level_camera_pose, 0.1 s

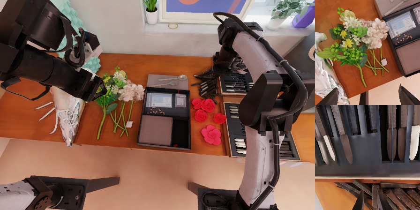R 263 529 414, 13 98 15, -20 18 -96, 16. L -199 329 222, 18 93 33, 88 0 -48, 78. Camera 572, -3 90 43, 100 3 0
R566632354513598515480518404016 L450582306518593533588500452078

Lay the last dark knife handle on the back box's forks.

R566634353513598513480515403016 L450582306518593532588500452078
